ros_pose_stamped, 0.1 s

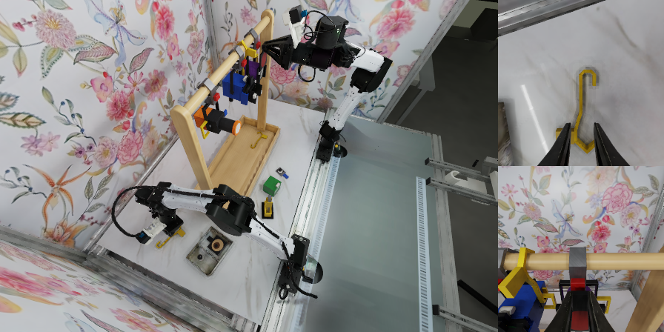R 302 -145 539, 100 -3 1, -3 -100 0, 17. L 489 392 45, 9 32 -94, 96 -28 0, 28. Camera 92 508 883, 22 -52 -83, -92 -38 -1
right_pose: {position: {x: 0.3021, y: -0.1449, z: 0.5390}, orientation: {x: 0.704, y: -0.011, z: 0.710, w: 0.007}}
right_gripper: {position: 0.0174}
left_pose: {position: {x: 0.4887, y: 0.3918, z: 0.0453}, orientation: {x: -0.789, y: -0.590, z: -0.135, w: 0.104}}
left_gripper: {position: 0.0276}

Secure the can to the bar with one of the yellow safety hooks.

right_pose: {position: {x: 0.3034, y: -0.1419, z: 0.5377}, orientation: {x: 0.705, y: -0.008, z: 0.709, w: 0.006}}
right_gripper: {position: 0.0097}
left_pose: {position: {x: 0.4886, y: 0.3919, z: 0.0450}, orientation: {x: -0.789, y: -0.591, z: -0.136, w: 0.104}}
left_gripper: {position: 0.0270}
